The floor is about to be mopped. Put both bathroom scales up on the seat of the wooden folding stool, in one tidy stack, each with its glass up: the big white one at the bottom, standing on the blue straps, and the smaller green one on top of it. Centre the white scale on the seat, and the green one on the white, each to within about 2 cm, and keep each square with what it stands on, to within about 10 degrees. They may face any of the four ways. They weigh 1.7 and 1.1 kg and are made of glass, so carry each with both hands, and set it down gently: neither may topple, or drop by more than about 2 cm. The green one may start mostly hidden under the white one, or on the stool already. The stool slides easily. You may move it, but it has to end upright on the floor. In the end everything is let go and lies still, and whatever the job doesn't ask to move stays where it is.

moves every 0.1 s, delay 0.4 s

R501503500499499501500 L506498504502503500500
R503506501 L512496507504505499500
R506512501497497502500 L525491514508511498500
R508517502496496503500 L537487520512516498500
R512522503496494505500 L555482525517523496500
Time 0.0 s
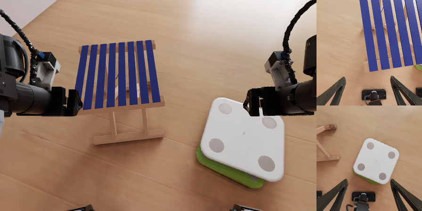C557 R567602317500589545600500500093 L432599319503588547600498497094

R514525503497492506500 L567478528520527496500
R516527502498491507500 L577477528522530495500
R515527502499490508500 L582476527522531494500
R515526501501490509500 L584478523522530493500
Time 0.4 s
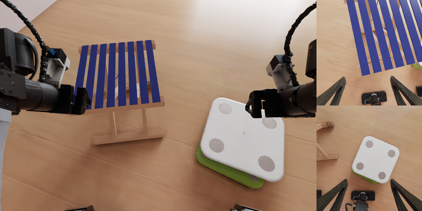C557 R570605316499591542600502499093 L440598322509586551599498486094

R515526501502490510500 L585479521521529492500
R516526500504490510500 L588485518520527492500
R515526500506490510500 L590487516519526491500
R515526500508490511500 L591491510518524490500
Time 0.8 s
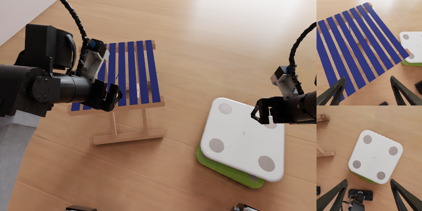C557 R577614315492593536600508502093 L464594328529576557590499456094

R515525500510491511500 L590492508518523489500
R516524500512491511500 L589497503516521488500
R516524500514491511500 L589501501515519487500
R516524499517492510500 L587509497512517486500
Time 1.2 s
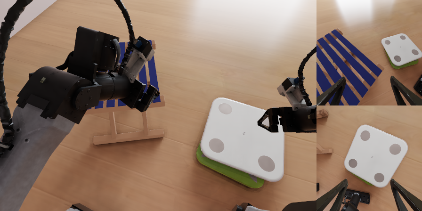C557 R585624313482592536598517505093 L491593330550566556573502432094

R516524499519492510500 L585514495510516485500
R516523498522493509500 L578524494507513484500
R517522499524494508500 L573529494504511483500
R517522498527496506500 L562539494500509483500
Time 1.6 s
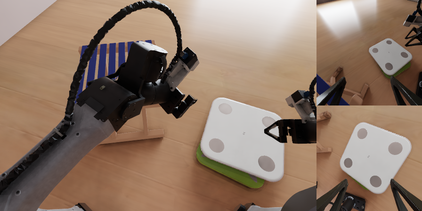C557 R592633311472586542596527509093 L519598329567556549556505417094

R517521497529497505500 L555544495497507482500
R516520496530499503500 L536553501493503483500
R516518496530500502500 L522557507490501483500
R512516496528502501500 L506557510488499485500
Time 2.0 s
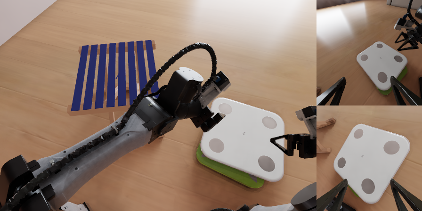C557 R600643307465576554593533515093 L541613325577550539544503410094

R510513497526503501500 L496554511486497486500
R505509498521503501500 L490539511488497488500
R503505499517503502500 L490527509490497490500
R499500501512502503500 L496510505495499492500
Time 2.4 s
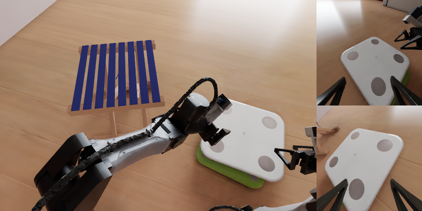C557 R607652303463561571592533520093 L550638324581549531541489409094

R497497501508501504500 L500501503498500494500
R495494502505500504500 L504492501501501495500
R494492503503500504500 L506489500502502496500
R494492503503500504500 L506490500502502496500
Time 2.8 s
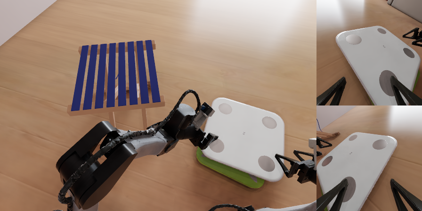C557 R610658301466549580593529522093 L545656327582550528546474415094

R494492503503500504500 L505490500502502496500
R495492502503501504500 L505490500502501496500
R495492502503501505500 L505490500502501496500
R495492502503501505500 L505490500502501496500
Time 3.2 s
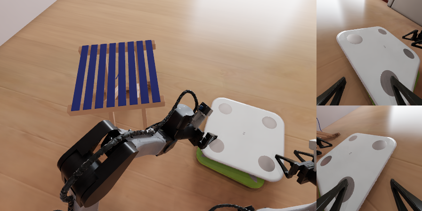C557 R610658301466547581593528523093 L544656327583549528546472415094

R495493501503501504500 L504490502502501496500
R496494501502501504500 L504492501502501497500
R497496500 L503493500
R497497500 L502495500
R498499500 L501497500
L501497500
L501498500
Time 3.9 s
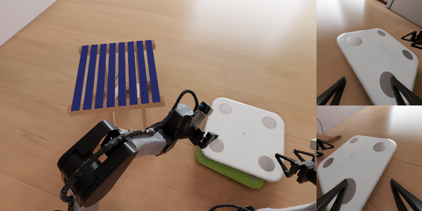C557 R609657301466544583593530523093 L545655327584547529545473415094

hold
hold
hold
hold
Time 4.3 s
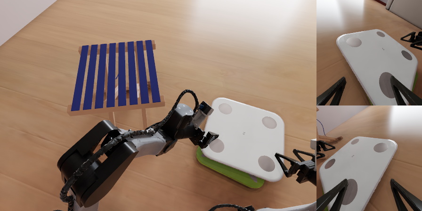C557 R609656301465543583592531522093 L545655327584546529544473414094

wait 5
R500508499 L502506499
R500516498500500498500 L503514497
R498522498 L504522495
R497526499499500498500 L504532493499500501500
R496526501 L501541493497500503500
R496525502498499499500 L497544493496499505500
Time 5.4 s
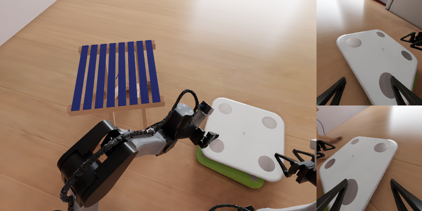C557 R608657301465543583592531522093 L546654327584545529544473414094

R497520503498499498500 L498539495496498506500
R496516504497498497500 L499535495497497506500
R494514504497498497500 L501533494497497507500
R494511503497499497500 L502531494497497507500
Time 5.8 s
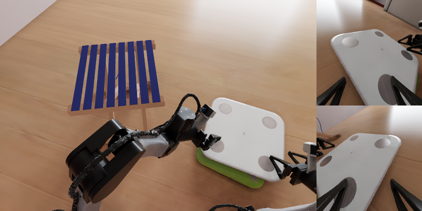C557 R607662301466544583593529522093 L548658326586544528542473413094

R491509503497499498500 L505527492497499506500
R487509502496498499500 L507527489496500506500
R481508501496497503500 L511521480496505504500
R475508500495496507500 L518515470497511501500
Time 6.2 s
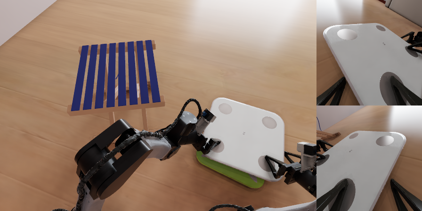C557 R604664302466544583593529523093 L549663324584547527543472414094

R468505499496494511500 L526502460499517497500
R461503499496493516500 L534489451501523492500
R463495502501494516500 L540462452508526484500
R465486505505495516500 L547436453514528477500
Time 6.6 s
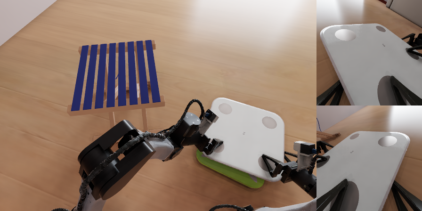C557 R602665303467544584593529522093 L551663324584547528544471415094

R468480508510495514500 L550415456522529472500
R471473511515495512500 L553394458529529466500
R470467512518495512500 L552384457532529465500
R469460512520496513500 L552374455534528463500
R468458510520496513500 L549376454533528465500
R467456508519497513500 L546378452531528466500
R465453505518497513500 L543377449531528467500
R463451504517497513500 L540378448530528468500
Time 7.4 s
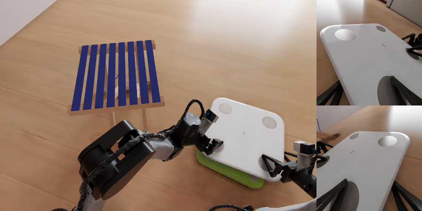C557 R602664303467544584593529521094 L551663324584547528545471415094

R461450502516497514500 L538377446529527468500
R460450501515497514500 L536378446529527469500
R463447501515497513500 L535376446529527469500
R466445502514497512500 L536376447528527469500
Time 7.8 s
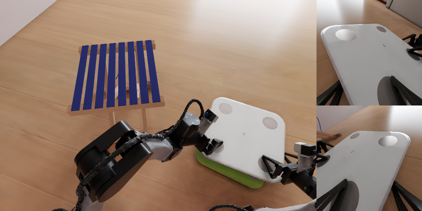C557 R601662301467544584593528522094 L550661323584546528544472415094

R471448506514497510500 L539378449529527468500
R476453509514497508500 L541380452530527468500
R478460510514497509500 L543387453529527468500
R478465510513497509500 L543392454529527469500
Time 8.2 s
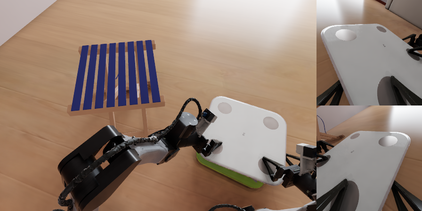C557 R598657298467543584593528522094 L547655320584546529544472415094

R479468511513497509500 L544394454529527469500
R479468511513497509500 L544395454529527469500
R479468511513497509500 L544395454529527469500
R479468511513497509500 L544395454529527469500
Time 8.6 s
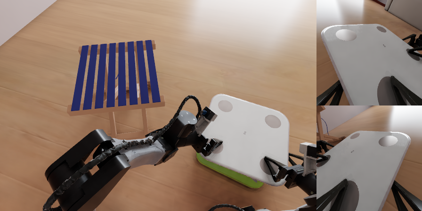C557 R597652297467543584594528522094 L546651319584545529544472415094

R479468511513497509500 L544395454529527469500
R479468511513497509500 L544395454529527469500
R479466511513497510500 L547387456529527468500
R480464511513497510500 L549379458530527467500
R481457512513497511500 L551374457529527467500
R481451513512497512500 L553371457528527468500
R482439517512496514500 L554362456527527469500
R481428520512496515500 L554357456526527470500
R480414525513495515500 L549347460525525471500
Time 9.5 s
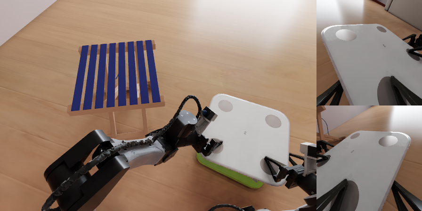C557 R597651297467543584593528523094 L546650319584545529544472415094

R478404528514495515500 L544341464525524471500
R472396532515494514500 L537337466525524472500
R466391535517493514500 L530335468525524472500
R456389538519491513500 L522337467525525472500
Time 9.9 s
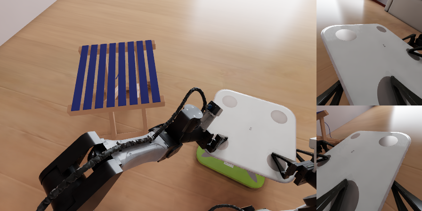C557 R600643299466543584593528524094 L549642321584546529545472415094

R448387540521489513500 L516338463525527471500
R442392540521486508500 L509343462526528471500
R439395539522484504500 L505346460527529471500
R433400536522482503500 L501352459528529472500
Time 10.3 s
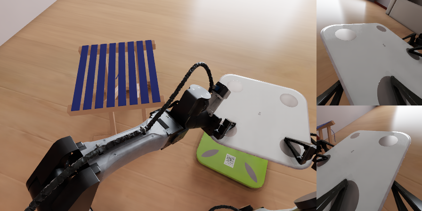C557 R601625306463544582592528527094 L549624325582546532548472417094

R428404532522481501500 L499357457530529473500
R423407528523479500500 L496364456531529474500
R418407525525477500500 L494368456532529475500
R413406523527475499500 L491372456533530476500
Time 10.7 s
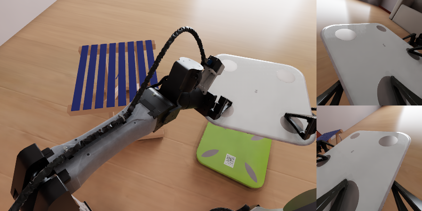C557 R594607317457544579590527533094 L540606332580546538554471421094

R409405520530474498500 L490375457534530477500
R405404517532473498500 L488380456536530478500
R403403513535472498500 L487384455537530479500
R401404511536472498500 L487394455536531481500
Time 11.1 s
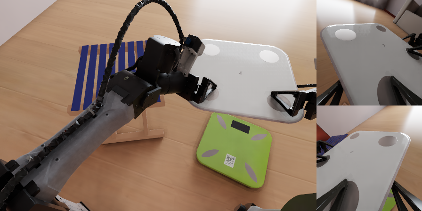C557 R580596327451545575587528540094 L526595338577547544560470426094

R399404510538471499500 L487404456536532482500
R398407510539471500500 L488411456535533484500
R398408510540471501500 L490417456536533485500
R397408508542471502500 L491423455536534486500
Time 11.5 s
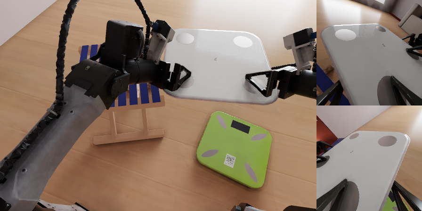C557 R562589336445545570583529547094 L507588342572547551567470432094

R395407507543471504500 L492427456536535487500
R392408504544472506500 L492433458535535488500
R391406502544472508500 L494438461535536489500
R391405497545473511500 L495440464535536489500
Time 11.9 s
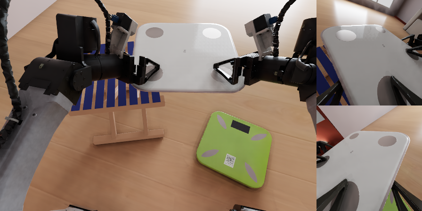C557 R540586343439545565579530553094 L485585343568546557573471438094

R390402494546473513500 L496440467536536490500
R394401491546474515500 L501440470536537490500
R398401489546475516500 L505442474536537489500
R407399486545476518500 L515441478535537488500
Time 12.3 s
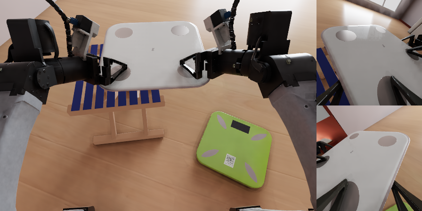C557 R518587348434545560575530559094 L463586344563545563577470444094

R414396483546476519500 L523439479535536488500
R426391480546476519500 L534433479534536488500
R434388477546476519500 L542430479534536488500
R442385476546476519500 L550428479534536488500
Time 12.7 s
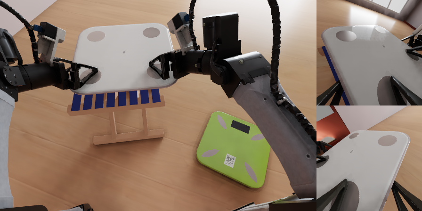C557 R497591350431546556572530563094 L443589344559545567580471448094

R446386474546475519500 L554428478534535487500
R448387475546475519500 L556429477533535487500
R448387475546475519500 L556430478532534487500
R448387475546475519500 L556430478532534487500
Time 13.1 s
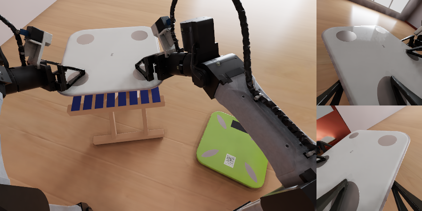C557 R489593352431546556571530563094 L434591345559545567581472448094

R448387474546475519500 L556430477532534487500
R448387474546475519500 L556430478532534487500
R448387475545475519500 L556430478532534487500
R448387475546475519500 L556430477532534487500
R448387474546475519500 L556430478532534487500
R451387471548475519500 L558430475537536489500
R454387467550475519500 L559431472541537491500
R454392467550475519500 L559437472541537491500
R454396465550475519500 L559443470539536492500
R454396464549474519500 L559443469538536492500
R454393465550475519500 L559442470538536492500
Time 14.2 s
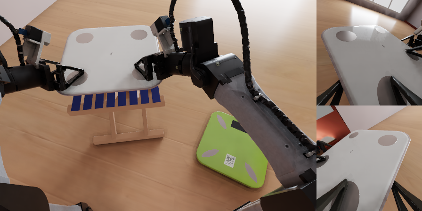C557 R489593352431545557572530563094 L434591345559544567580473447094

R453392466550475520500 L558440471538535491500
R453392466550475520500 L558441472538535491500
R453390467549474519500 L558439472537535491500
R452387468549474519500 L557436472535535490500
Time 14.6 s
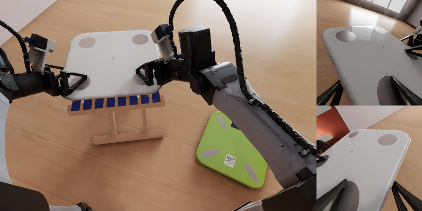C557 R489599352432546557572529563094 L434597345560544567580474446094

R452392468545474518500 L557436473534535491500
R451397469543474518500 L557437474532534491500
R451408470538474516500 L556443475528533490500
R451419471534474515500 L555450476525531489500
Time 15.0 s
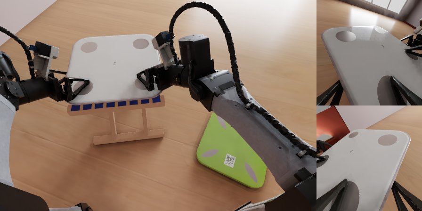C557 R489603351432545557572528564094 L434601345560542568580474445094

R451439471526474513500 L554461478519529488500
R451459471518474511500 L552472479513527486500
R451473470512474510500 L552478480509525486500
R452487469506474508500 L551487480504524485500
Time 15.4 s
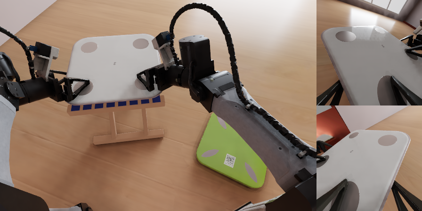C557 R489603351431544558572528564094 L434601345560542568579473445094

R452487469506474508500 L551487480504524485500
R452486469506474508500 L551486480505524485500
R452486469506474508500 L551486480505524485500
R452486469506474508500 L551486480505524485500
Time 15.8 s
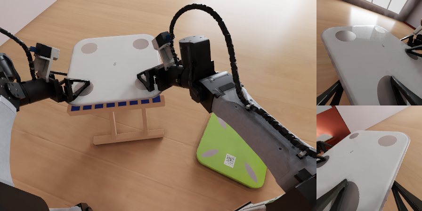C557 R489603351431544558572527564094 L434602345561542567579472446094

R452486469506474508500 L551486480505524485500
R452486469506474508500 L551486480505524485500
R452486469506474508500 L551486480505524485500
R452486469506474508500 L551486480505524485500
R462491477505479506500 L542491484503520488500
R472496486504485504500 L532496488502516491500
R485498494504491502500 L521498491502512494500
R497500502503496499500 L510501495502507497500
R507497505503498499500 L500500495501506498500
R517495507503500498500 L491499495501505499500
R524488503502499498500 L490488497505506502500
R530481500502498498500 L490479499508506504500
R549482492499499500500 L515471500518508510500
R564484485497500503500 L536467500527510515500
